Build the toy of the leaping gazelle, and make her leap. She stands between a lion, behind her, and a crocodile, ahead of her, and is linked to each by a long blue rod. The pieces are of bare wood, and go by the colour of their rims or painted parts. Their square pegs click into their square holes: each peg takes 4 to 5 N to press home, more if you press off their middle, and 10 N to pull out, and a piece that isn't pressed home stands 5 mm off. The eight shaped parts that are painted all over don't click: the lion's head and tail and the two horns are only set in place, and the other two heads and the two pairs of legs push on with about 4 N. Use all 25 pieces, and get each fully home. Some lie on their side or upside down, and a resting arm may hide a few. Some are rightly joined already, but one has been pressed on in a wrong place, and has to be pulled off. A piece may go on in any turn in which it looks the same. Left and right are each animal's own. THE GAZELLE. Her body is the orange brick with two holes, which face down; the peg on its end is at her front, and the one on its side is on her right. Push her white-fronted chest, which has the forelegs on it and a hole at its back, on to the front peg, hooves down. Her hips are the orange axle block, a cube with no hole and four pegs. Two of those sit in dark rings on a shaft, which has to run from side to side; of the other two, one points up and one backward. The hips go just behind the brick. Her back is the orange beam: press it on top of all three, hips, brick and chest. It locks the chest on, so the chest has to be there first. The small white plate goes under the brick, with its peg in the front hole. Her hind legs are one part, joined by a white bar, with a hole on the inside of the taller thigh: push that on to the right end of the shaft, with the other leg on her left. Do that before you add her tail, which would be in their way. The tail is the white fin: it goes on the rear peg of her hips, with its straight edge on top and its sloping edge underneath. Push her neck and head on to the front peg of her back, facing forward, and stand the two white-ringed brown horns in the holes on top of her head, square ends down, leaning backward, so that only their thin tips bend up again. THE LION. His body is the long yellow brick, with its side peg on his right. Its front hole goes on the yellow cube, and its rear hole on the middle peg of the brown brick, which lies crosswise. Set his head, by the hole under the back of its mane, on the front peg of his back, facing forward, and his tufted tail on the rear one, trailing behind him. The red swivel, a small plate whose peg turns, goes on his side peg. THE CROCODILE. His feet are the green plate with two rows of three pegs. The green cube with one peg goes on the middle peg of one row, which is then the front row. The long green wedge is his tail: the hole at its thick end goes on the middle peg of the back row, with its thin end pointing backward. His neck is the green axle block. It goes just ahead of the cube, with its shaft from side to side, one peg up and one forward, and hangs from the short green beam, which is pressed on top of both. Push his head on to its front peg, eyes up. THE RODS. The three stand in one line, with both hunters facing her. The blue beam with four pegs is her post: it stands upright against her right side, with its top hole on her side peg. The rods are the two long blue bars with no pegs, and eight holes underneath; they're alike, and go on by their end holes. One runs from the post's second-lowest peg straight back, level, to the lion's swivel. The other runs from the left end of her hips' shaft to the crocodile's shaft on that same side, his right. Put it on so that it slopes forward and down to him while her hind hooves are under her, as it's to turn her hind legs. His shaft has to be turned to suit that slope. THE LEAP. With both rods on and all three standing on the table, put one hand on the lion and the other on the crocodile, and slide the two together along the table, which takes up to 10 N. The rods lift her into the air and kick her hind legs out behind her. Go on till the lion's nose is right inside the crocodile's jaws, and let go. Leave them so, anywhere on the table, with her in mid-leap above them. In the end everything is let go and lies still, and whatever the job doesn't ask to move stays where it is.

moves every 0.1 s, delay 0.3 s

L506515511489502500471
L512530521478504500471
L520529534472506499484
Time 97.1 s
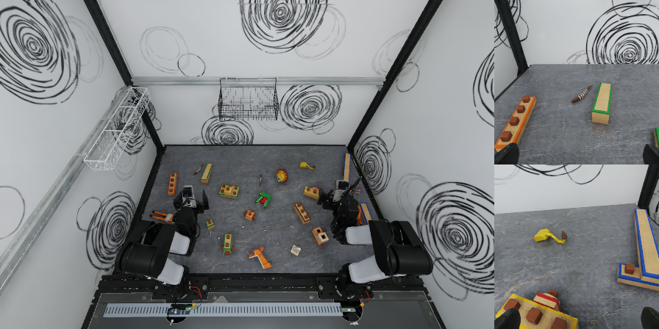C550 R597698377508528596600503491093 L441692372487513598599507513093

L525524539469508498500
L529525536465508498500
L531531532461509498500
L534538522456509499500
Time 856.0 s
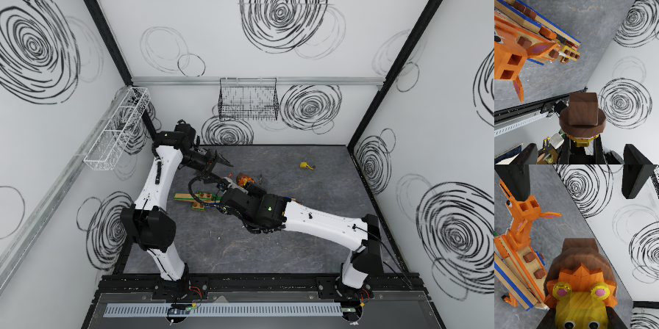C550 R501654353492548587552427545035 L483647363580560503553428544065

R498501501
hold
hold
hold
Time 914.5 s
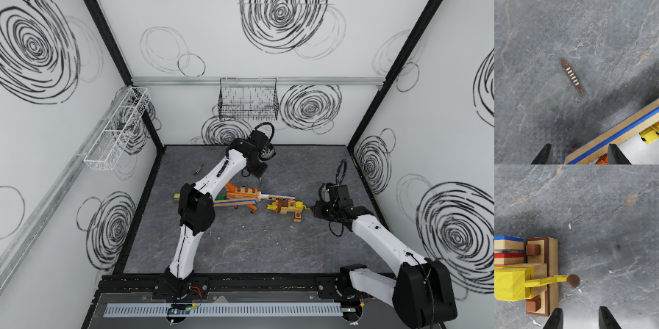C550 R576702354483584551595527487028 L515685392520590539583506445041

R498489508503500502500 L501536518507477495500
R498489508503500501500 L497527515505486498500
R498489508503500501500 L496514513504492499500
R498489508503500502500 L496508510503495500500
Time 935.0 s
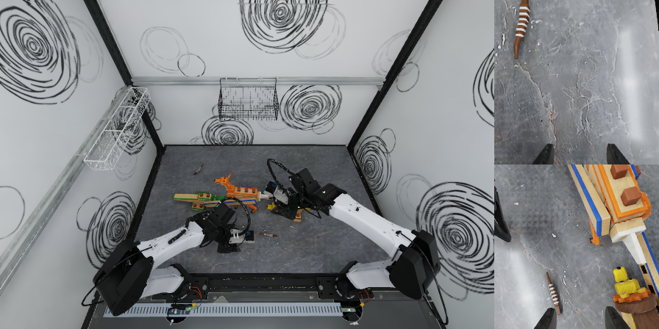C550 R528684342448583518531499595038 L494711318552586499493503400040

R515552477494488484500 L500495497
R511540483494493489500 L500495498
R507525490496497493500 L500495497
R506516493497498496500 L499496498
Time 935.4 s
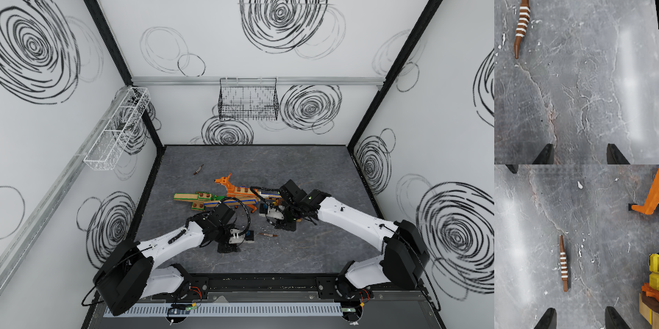C550 R531700334464593507511497599038 L494711318552586499493503400040

R506512493497498496500 L499498498
R507511493496499496500 L499498498
R508511492496499496500 L499498497
R508511492496499496500 L499498498
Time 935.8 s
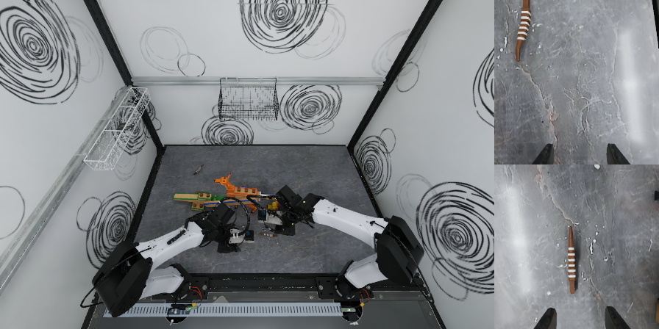C550 R531704334466594506509497600038 L494710318553585500493504400040

R508511492495499496500 L499498498
R509511491495499496500 L499498498
R509511491495499496500 L499498498
R509510491495499496500 L499498498
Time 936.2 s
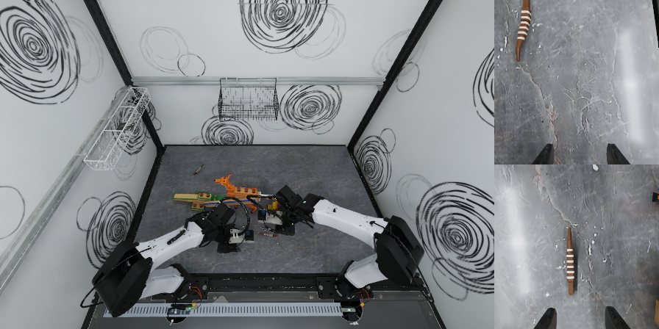C550 R530704334466594507509496599038 L494710318553585499493504400040

R509511491495499495500 L499498498
R508510492495499496500 L499499498
R509510492495499496500
R509510492495499496500
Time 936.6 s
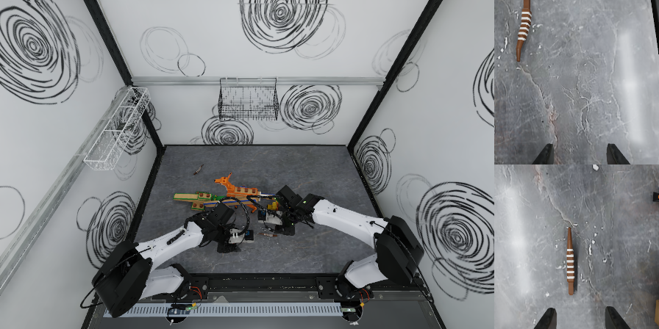C550 R530704334466594507509496600038 L494710318554584499493504400040

R508510492495499496500
R508510491495499496500
R508510491495499496500
R508510491495499496500
R509510492495499496500
R508510492495499496500
R508510492495499496500
R508510492495499496500
R508509492496499496500
R508509492496499496500
R508509492496499496500
R508509492496499496500
R508509492496499496500
R506510495497499499500
R504510499498500503500
R501517499498500504500
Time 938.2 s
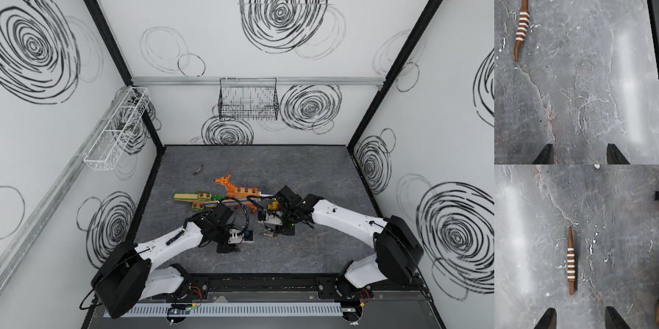C550 R531704333467594506509497600038 L493710318554584499493503400040

R497520499498500505500
R494514500498499505500
R491513501499499505500
R489511502499499505500
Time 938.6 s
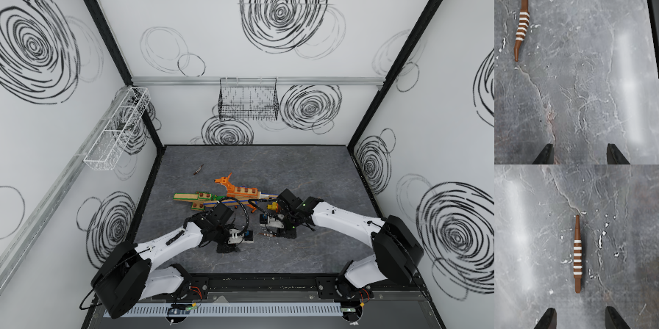C550 R533709332467594504508499600038 L493710318554584499493503400040

R489512501499500504500
R490512500499500503500
R492507500499500503500
R492505499499500503500
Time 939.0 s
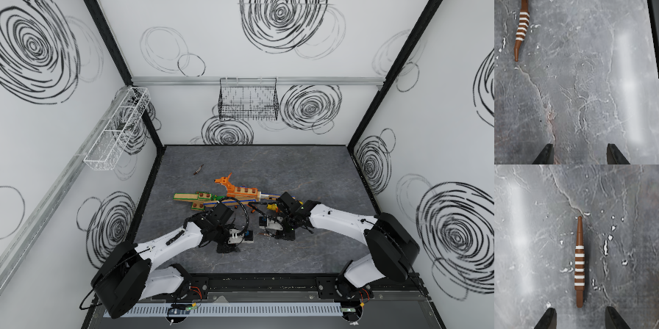C550 R532715332466594503508499600038 L493710318554584499493503400040

R493506499
R493508498
R494510498
R493508498
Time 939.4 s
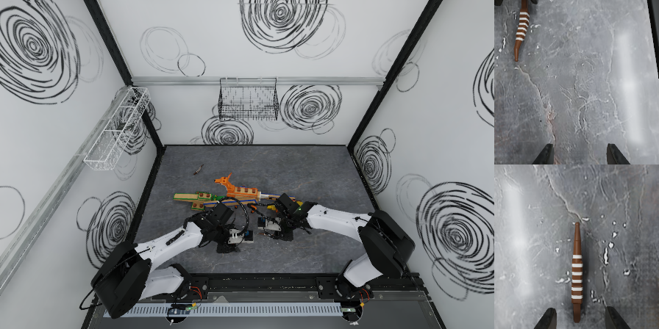C550 R530717333465594504507499600038 L493710318554584499493503400040

R494505499
R495502498
R497501498
R497501498
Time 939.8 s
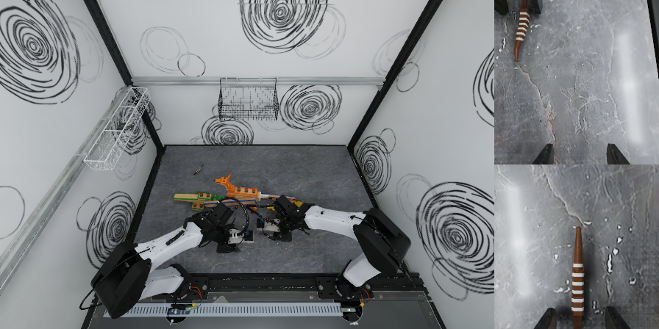C550 R529719332465594503507499600038 L493710318554584499493503400040

R498501498
R498501498
R498501498
R498501498
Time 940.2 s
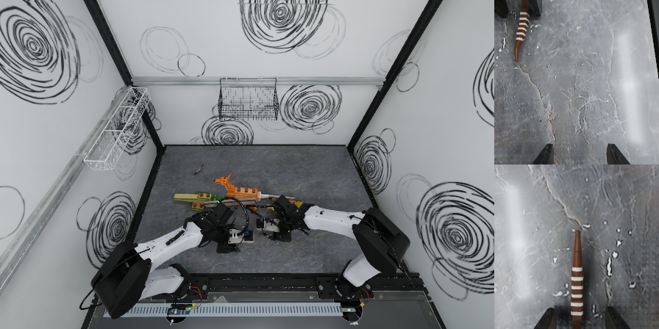C550 R529719333464593504507499600038 L493710318554584499493503400040

R498501497
R498501497
R498501498
R498501498
R499501498
R499500498
R499500498
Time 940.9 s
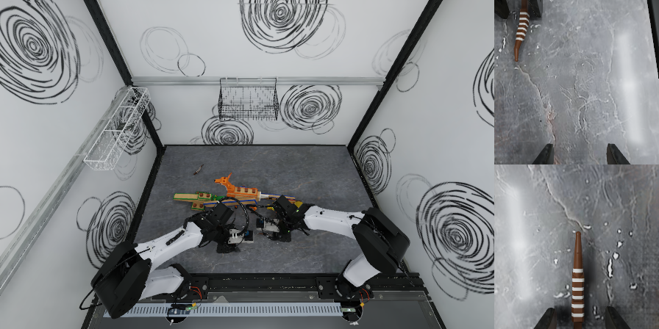C550 R529720332464593503507499600038 L493710318554584499493503400040

R499500498
R499500499
R499500499
hold
R499500499499500500462
R499500499499500500462
R499500499499500500483
R499500499499500500492
R499500499499500500492
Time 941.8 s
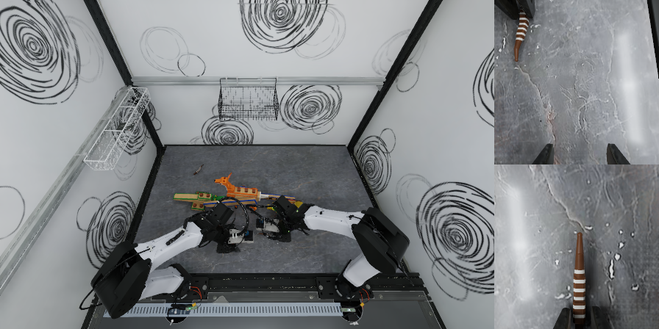C550 R529720332464593503507500600008 L493710318554584499493503400040

R499500499499500500492
hold
hold
hold
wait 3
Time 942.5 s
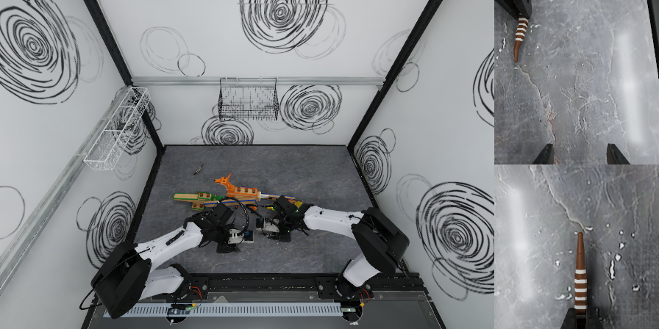C550 R528720332463593502508501600008 L493710318554584499493503400040

R503492498499500499492 L496490501497492498500
R506484496498500498492 L492481502494483497500
R503470501502503500492 L493461509492473491500
R497457509507505505492 L498447515491467486500
R487442522518511514492 L503436528491463481500
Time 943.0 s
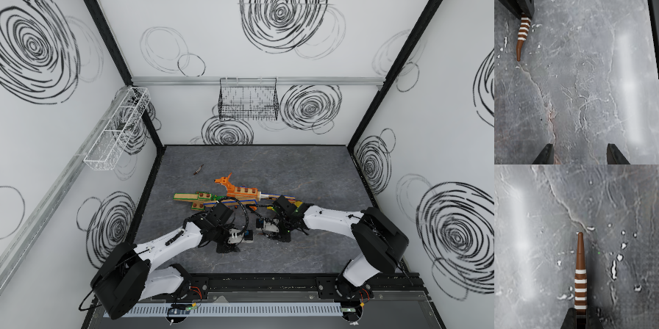C550 R529719331465594500508503600008 L492708318555584501498502400040

R480435532526515521492 L506429538492461478500
R473432538529519526492 L504429542490461476500
R469434540529522530492 L501428542490461474500
R469433538526523533492 L497426540491464472500
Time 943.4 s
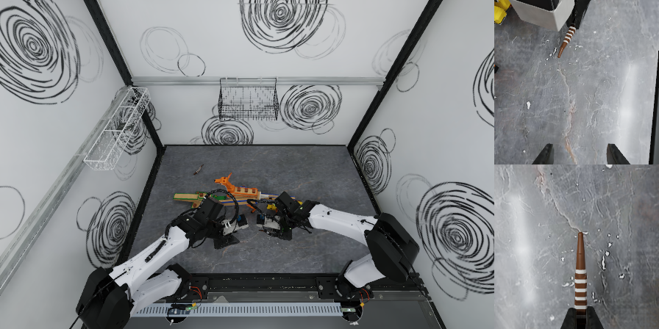C550 R526706334457590511514494599008 L492691325565574517531495405040

R469428537525524537492 L495423538493466471500
R470419534523523540492 L497430535497472474500
R471412532522522544492 L500439533500477478500
R474429528518518537492 L506462525501486485500
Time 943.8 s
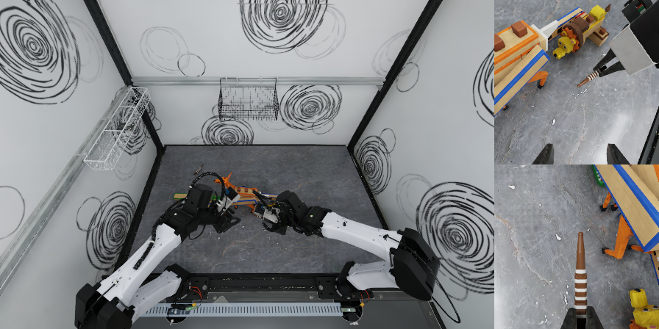C550 R518693340442573535531480593008 L491674335570564533558477422040

R479448523514514530492 L510479520502492491500
R488464518510511521492 L509487516503495496500
R496476514507508514492 L506489513504496497500
R502479512506507510492 L504487510505497498500
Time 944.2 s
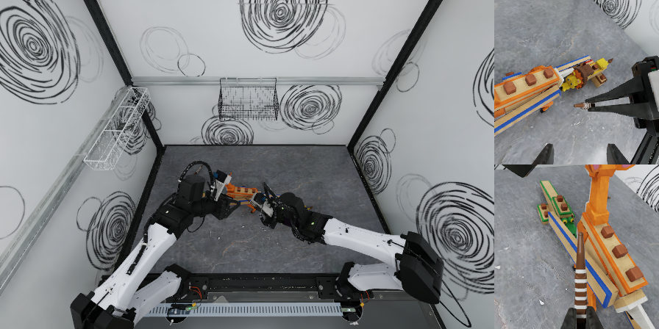C550 R507676347429543555552479583008 L491661342573552545567462436040

R503480510506506508492 L502487510505497498500
R504483510505506506492 L502488509505497499500
R505484509505506506492 L502488509505497499500
R505485509505506505492 L502488509505497499500
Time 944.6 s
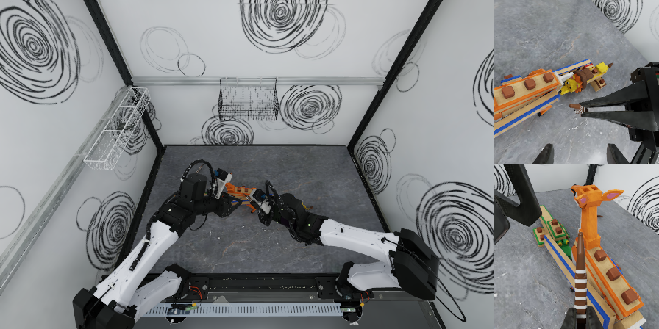C550 R505674348427538558555481581008 L492661343573552545567460437040

R505485509505505505492 L502488509505498499500
R505485509505505505492 L503488509505498499500
R504485508505505505492 L502488508505498498500
R504485508505505505492 L502488507505498499500
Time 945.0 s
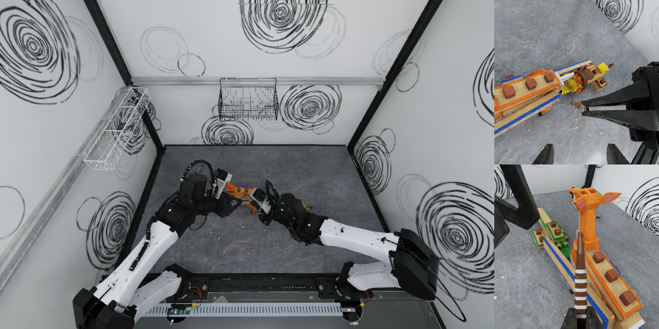C550 R505674348428537558556481581008 L492661344572552545567460438040

R504485508505505505492 L502489507504498499500
R504485508505505505492 L502490506504499499500
R504485508505505505492 L502489506504499499500
R504486507505504505492 L502489506504499499500
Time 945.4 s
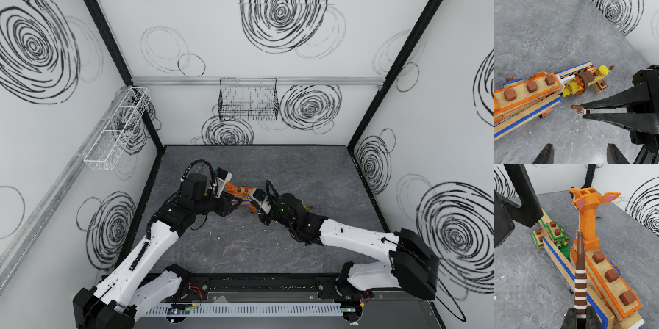C550 R505674348428537558556481581008 L492661344572551546568461438040

R504489505504503504492 L502489506504499498500
R503492503502502503492 L502489506504499499500
R503492502502501502492 L502489506504499499500
R502493501 L502490506504499499500
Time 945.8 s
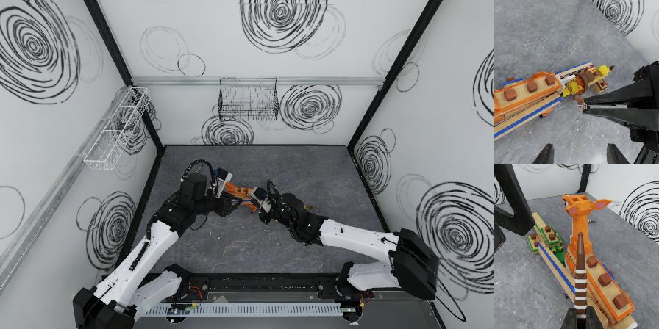C550 R506672350429533562559480579008 L492661344572551546568461438040

R502493501 L502490506504499499500
R502493501 L502490506504499499500
R503494501 L502490506504499499500
R503494501 L502490506504499499500
R502494501 L502490506503499499500
R502494501 L501492504
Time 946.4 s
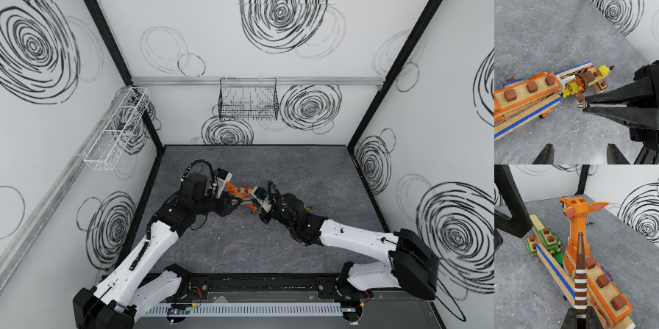C550 R506672350429533562559480578008 L492661344572551546568461437040

R502494501 L501495503
R503494501
R503494501
R502494500
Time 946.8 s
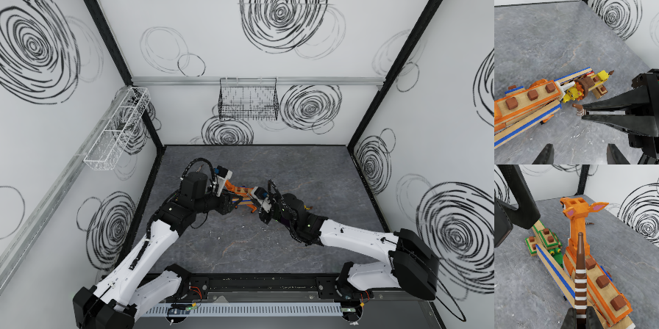C550 R506672350429532562559480578008 L493659346573549548568462437040

R502494500 L503500502501499501500
R502494500 L507502504502498502500
R502494500 L511505507502497502500
R502494500 L512508510502497502500
R502494500 L507507510501497502500
R502495500 L506508510501497501500
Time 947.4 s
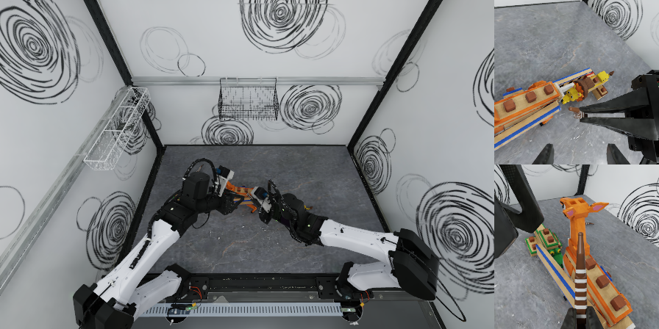C550 R506671350429532562559480578008 L495659346572550549568464436040

R501496500 L505508509
R501497500 L506507508
R501497500 L505509506
R501498501 L504510505
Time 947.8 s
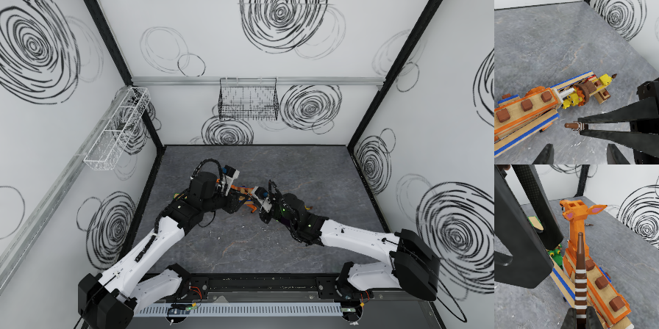C550 R506671350428532562559480578008 L499660348571550551569466437040

R501498501 L504510505
R501498500 L505512505
R501498500 L504512503
R501498500 L502511501
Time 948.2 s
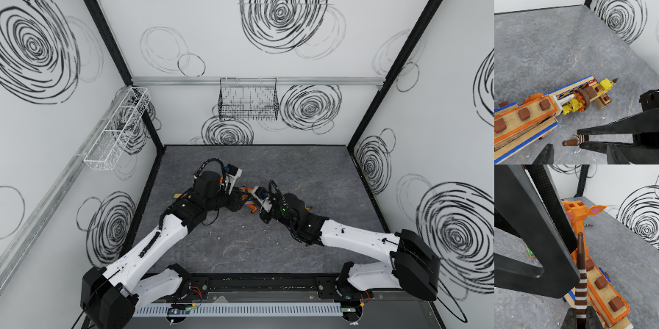C550 R506670350428531562559480578008 L501660350571549551569466437040

R501498500 L499509500
R501498500 L498510500
R501498500 L498510499
L498511499
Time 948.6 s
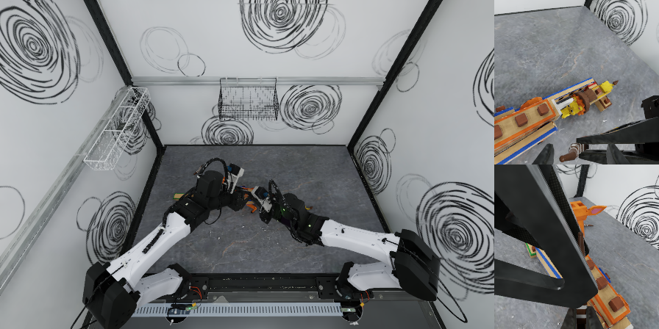C550 R506670350428531562559480578008 L502661351571548551569466437040

L498511499
L498511499
L498511499
L498511499
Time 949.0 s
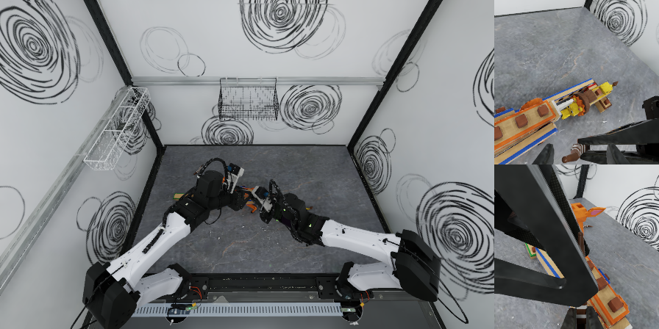C550 R506670350428531563559480578008 L502661351571548552569466436040

L498510499
L498508499
L499504500
L499503500
L499503500
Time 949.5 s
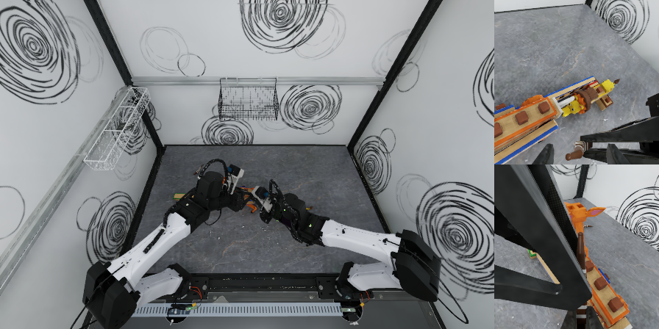C550 R506670350428531563559480578008 L502663351570549551570466437040

L499503500
L499503500
L499502500
L499503500
L499502500
L499502500
L499502500
L500502500
L499502500
L499502500
hold
L500502499499500500460
L500502499499500500460
L500501500500500500482
L499501500500500500494
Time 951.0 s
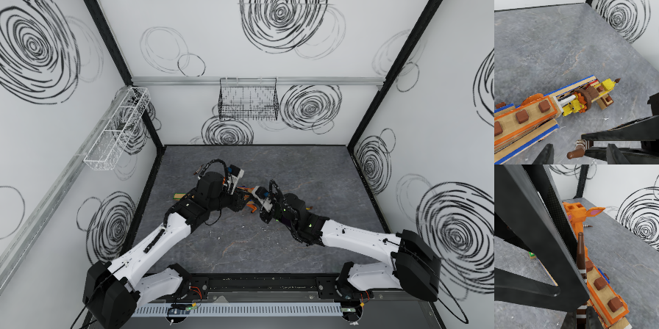C550 R506670350428531563559480578008 L502663351570550551570466437029

L499501500500500500494
L500501499500500501494
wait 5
R500500500500500500534
R500500500500500500534
R500500500500500500524
hold
